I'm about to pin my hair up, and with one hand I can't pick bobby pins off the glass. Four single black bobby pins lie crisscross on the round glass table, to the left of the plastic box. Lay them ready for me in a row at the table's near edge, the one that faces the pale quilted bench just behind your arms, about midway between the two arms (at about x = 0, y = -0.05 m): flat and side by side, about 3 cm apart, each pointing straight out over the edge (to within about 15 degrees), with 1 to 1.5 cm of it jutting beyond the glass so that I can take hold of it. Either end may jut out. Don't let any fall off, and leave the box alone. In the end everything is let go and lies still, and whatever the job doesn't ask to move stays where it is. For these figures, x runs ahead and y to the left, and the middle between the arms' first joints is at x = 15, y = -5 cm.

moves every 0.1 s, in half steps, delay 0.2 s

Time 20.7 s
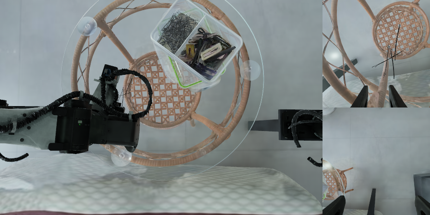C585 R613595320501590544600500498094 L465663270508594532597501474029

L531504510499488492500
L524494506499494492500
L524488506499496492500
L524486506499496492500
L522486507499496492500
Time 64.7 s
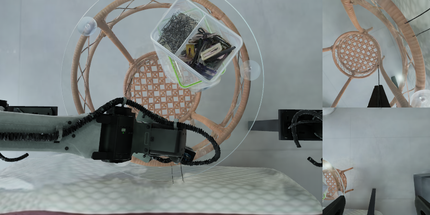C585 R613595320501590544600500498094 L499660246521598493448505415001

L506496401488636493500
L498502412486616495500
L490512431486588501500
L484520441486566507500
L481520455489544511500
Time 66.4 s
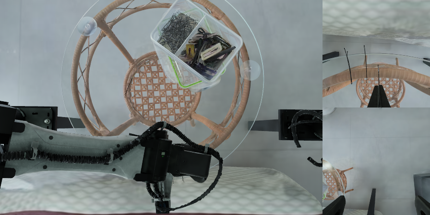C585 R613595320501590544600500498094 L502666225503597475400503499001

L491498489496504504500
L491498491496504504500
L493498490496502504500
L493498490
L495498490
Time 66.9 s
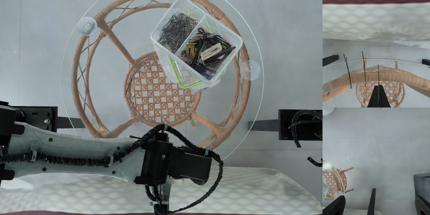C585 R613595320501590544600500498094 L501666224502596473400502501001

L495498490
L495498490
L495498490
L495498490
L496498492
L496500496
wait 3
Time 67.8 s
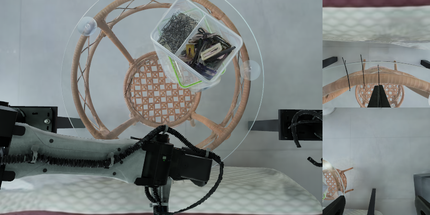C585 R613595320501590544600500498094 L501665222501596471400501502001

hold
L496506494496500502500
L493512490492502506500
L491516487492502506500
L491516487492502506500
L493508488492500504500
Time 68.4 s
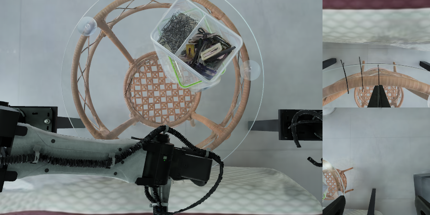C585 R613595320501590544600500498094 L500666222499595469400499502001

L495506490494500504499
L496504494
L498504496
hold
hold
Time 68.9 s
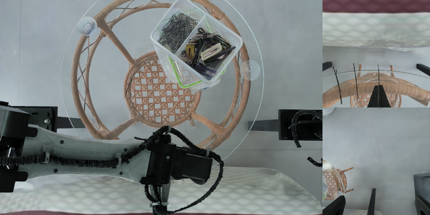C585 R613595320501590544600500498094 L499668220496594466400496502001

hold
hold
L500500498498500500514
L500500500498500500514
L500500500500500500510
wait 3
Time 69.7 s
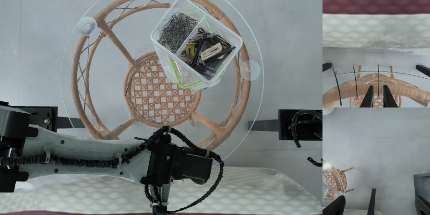C585 R613595320501590544600500498094 L499668220495594465400496502013

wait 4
L508466499497500490506
L516432497497500480506
L518420503497494478500
L521410509497486476500
L516426527501464484500
L507454546506444496500
L499476572510414505500
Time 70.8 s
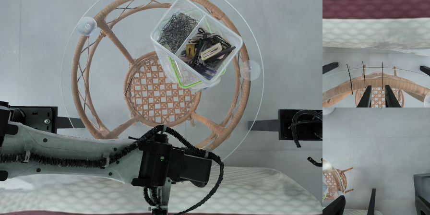C585 R613595320501590544600500498094 L501661220502593464400503500019

L498490600513390511500
L500488622513364509500
L504482630514348503500
L500480632512338497500
L500480632511334491500
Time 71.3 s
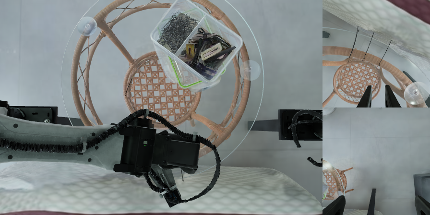C585 R613595320501590544600500498094 L498659233508596473414493449019

L494480635509330483500
L493480637509328479500
L486480635508326471500
L484478633508326465500
L478478628507334459500
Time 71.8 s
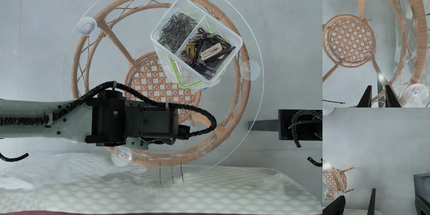C585 R613595320501590544600500498094 L492659256519598493492495400019

L478474622509342455500
L479482608511364459500
L482490593514382463500
L485510575514412475500
L484522561515434485500
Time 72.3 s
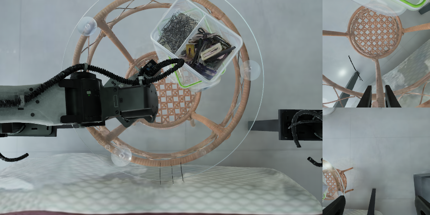C585 R613595320501590544600500498094 L481660274523596516573494432019

L489528549513456491500
L491534541514470499500
L492524537514480499500
L498510534514486495500
L502500534515488491500
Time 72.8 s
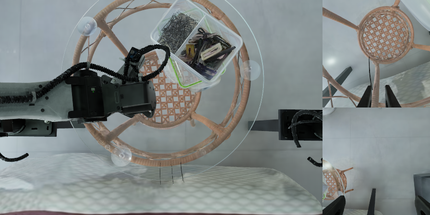C585 R613595320501590544600500498094 L476665279517596523589495456019

L502498534515488491500
L500498534515488491500
L500498534516490493500
L500498534516490493500
L500498534516490493500
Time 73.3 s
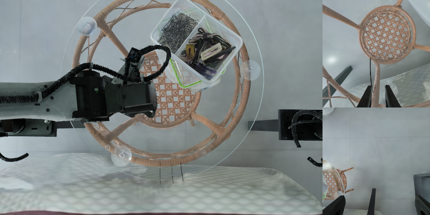C585 R613595320501590544600500498094 L476666279516596524590495457019

L500498532514490493500
L500498532514490493500
L500498532514490493500
L500498532514490493500
L500498532514490493500
L500498528514492493500
L501496520512494495500
L503494512508498496500
L504492508506498496500
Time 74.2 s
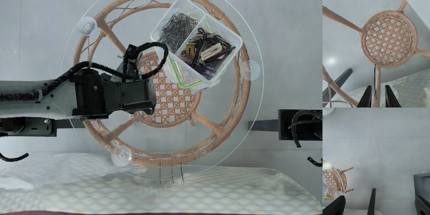C585 R613595320501590544600500498094 L476667281517595528591496460019

L504494506
L502494506
L502494504
L502494504
L502494504
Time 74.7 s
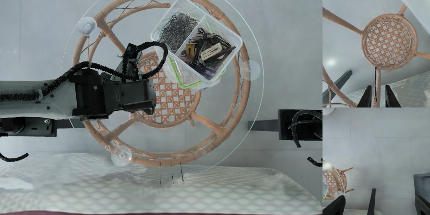C585 R613595320501590544600500498094 L476666282517594530592496460019

L502494504
L502494504
L502494504
L502496502
L500496502
L500496502
hold
L500496500
L500496500
L498502500500500500500
L496508500498500502500
L494512498498500504500
L492518499498500506500
L494518498498500506500
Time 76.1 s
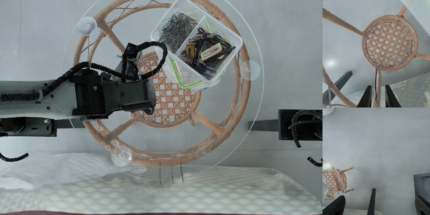C585 R613595320501590544600500498094 L476666283517594531592496461019

L492520499499500508500
L492522499499500508500
L492518499499500508500
L494512498
L496508498
L496506498
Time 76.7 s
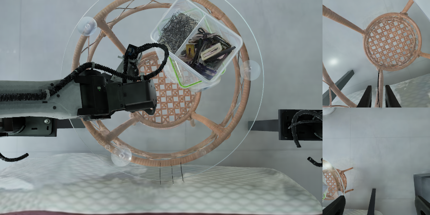C585 R613595320501590544600500498094 L475669283514594530592499461019

L496506498
L496506498
L496506498
L496506498
L496506498
L498506498
L498506498
L498506500
L498506500
L500506500498502502481
L500506498498502502481
L496506498498502504493
L496506498
L502488500500502496500
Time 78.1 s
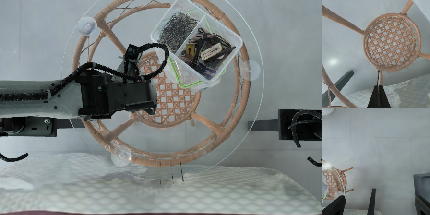C585 R613595320501590544600500498094 L475669283515594531592498461001

L508472499499502490500
L512456501501502484500
L518442501503502478500
L520434501502502476500
L516438501503502478500
L508456499501502486500
L504470500501502490500
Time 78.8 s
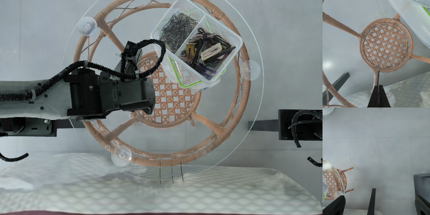C585 R613595320501590544600500498094 L477663283522592532592492461001

L496496498500502500500
L490518499499502508500
L490518497499502508500
L492514499499502508500
L494504498
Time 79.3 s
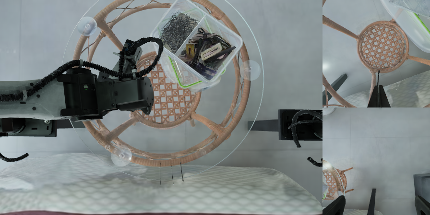C585 R613595320501590544600500498094 L478662283523592532592490461001

L496496498
L498496498
L498496498
L498496498
L498496498
L498496498
L498496498
L498496498
L500496498
L498496498
L506484494500508498499
L511474489500516496499
L523464477500538498499
L534456462500558500499
L544458437501590508499
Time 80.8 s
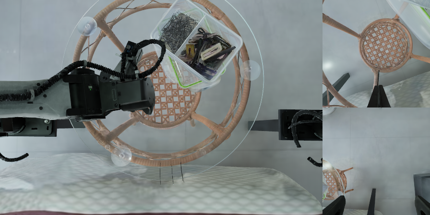C585 R613595320501590544600500498094 L477664283521592531591493459001

L553464417499614514499
L556472396499640520499
L551482389500654524499
L543494379502664526499
L534498374502670524499
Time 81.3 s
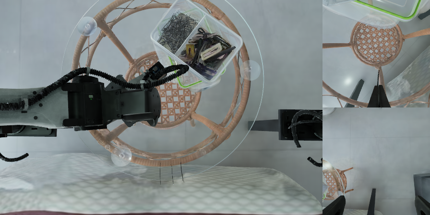C585 R613595320501590544600500498094 L486659273528594520555501417001

L526496370499674518499
L522494368497676512499
L516492367494676506499
L509492363492676502499
L502492368490668497499
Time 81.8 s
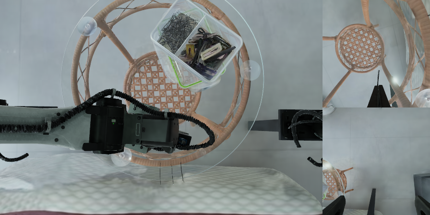C585 R613595320501590544600500498094 L496659252523597498461507408001

L498490374486660493499
L491496390484636495499
L488502403482618497499
L481514425484588503499
L478522439484566507499
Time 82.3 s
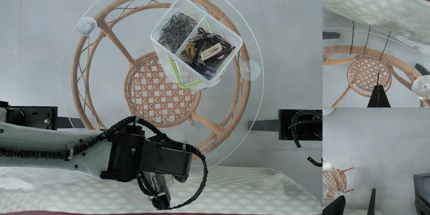C585 R613595320501590544600500498094 L497660230512597480403507476001

L479522455487542511499
L482520463487526511499
L486506467487516509499
L488498469486512507499
L490492469486510505499
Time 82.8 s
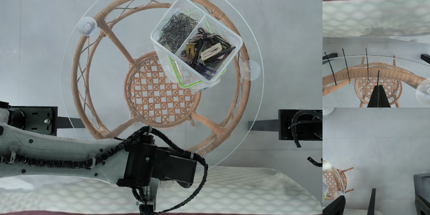C585 R613595320501590544600500498094 L495666225502597477400503505001

L490492469486510505499
L490492469486510505499
L490492469486508505499
L490492469486508507499
L490492469486508507499
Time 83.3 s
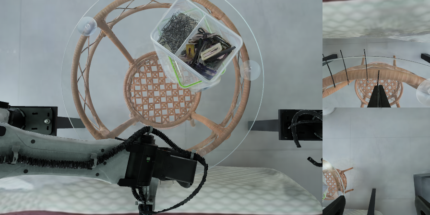C585 R613595320501590544600500498094 L494666224502597477400503507001

L490492469486508507499
L490492469486508505499
L490492469486508505499
L490494473488506505499
L493494478488506505499
L493494478490506505499
L493494480490506505499
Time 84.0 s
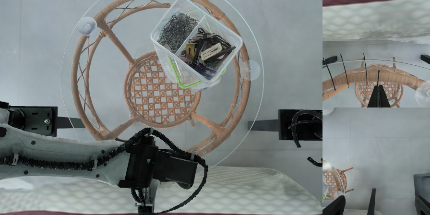C585 R613595320501590544600500498094 L494666223501597476400503508001

L493494480490504505499
L493494480490504505499
L493494480490504505499
L493494480490504505499
L493494480490504505499
L493494480490504505499
L495496482492504504499
L495498488494504502499
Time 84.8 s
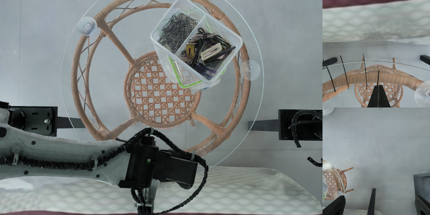C585 R613595320501590544600500498094 L494666222500597474400502508001

L496500492
L496500496
hold
hold
hold
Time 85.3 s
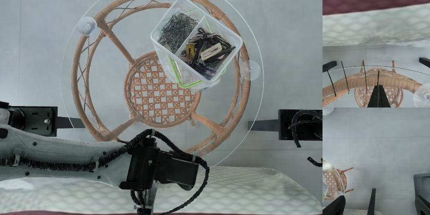C585 R613595320501590544600500498094 L494665221499596471401502510001

L494506494498500504499
L489512491495500508499
L489516489493500508499
L487518489493500510499
L491512491493500508499
L492508493494500506499
L496504494
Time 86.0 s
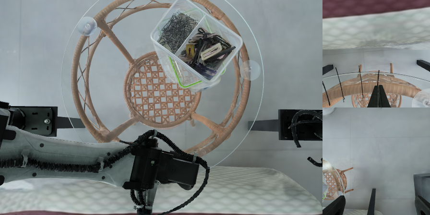C585 R613595320501590544600500498094 L492667219495595468401498510001

L496502498
hold
L498504500
hold
hold
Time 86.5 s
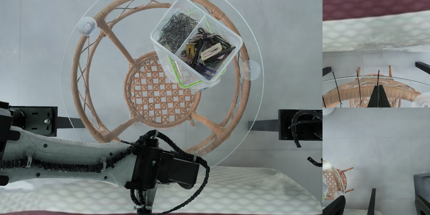C585 R613595320501590544600500498094 L492668218493594466401497511001

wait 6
L500498500500500500514
L500498500500500500513
L500498500500500500510
hold
hold
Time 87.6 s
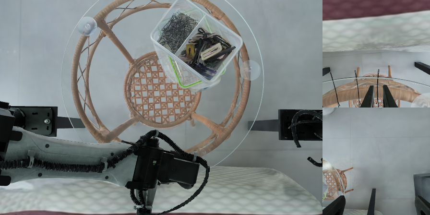C585 R613595320501590544600500498094 L491668218493594466401496511013

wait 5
L508476499498500492517
L514452497497500484517
L520430497495498478509
L528408498494498474500
L534398504495494478500
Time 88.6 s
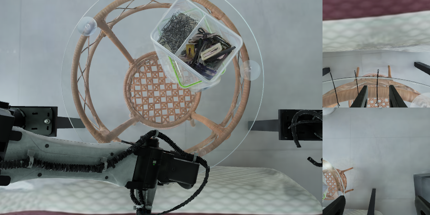C585 R613595320501590544600500498094 L492667218493594466401497511029

L537400512497490484500
L531420518500488496500
L522436527500486504500
L514460529503486510500
L504486528503486514500
